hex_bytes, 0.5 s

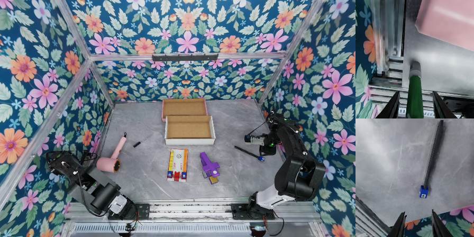R 445 785 374, 2 100 0, 36 0 93, 37. L -458 818 234, 0 100 0, 99 0 16, 44. Camera 910, -1 79 61, 100 2 0

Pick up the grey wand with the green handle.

6CB8D89A682C7FF95E9C280080080080080080088E
